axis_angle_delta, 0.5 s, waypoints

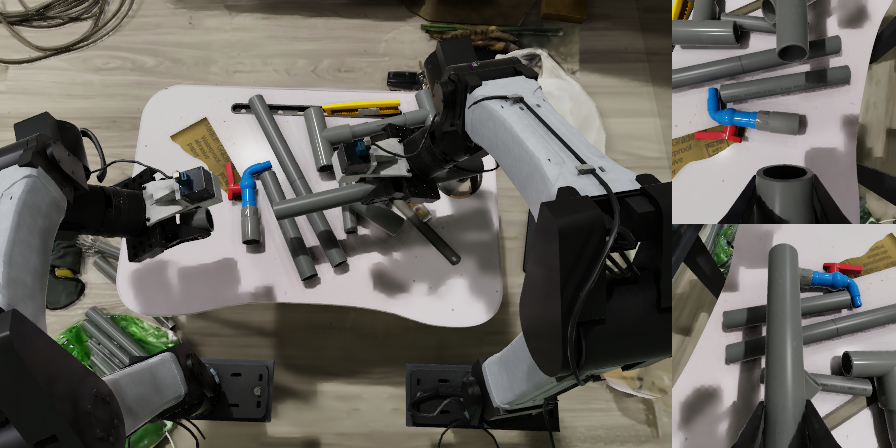R 274 -32 103, -19 64 -75, 97 26 -2, 27. L 220 196 111, 14 -57 -81, -97 -26 1, 34. Camera 53 -5 734, 26 2 -96, 3 -100 -2

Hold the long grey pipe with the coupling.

right position: 0.2 0.1 1.0; rotation: 0.98 -0.19 0.00 2.1; gripper: 0.0
left position: -0.1 0.0 0.0; rotation: -0.43 0.90 -0.08 0.4; gripper: 0.0
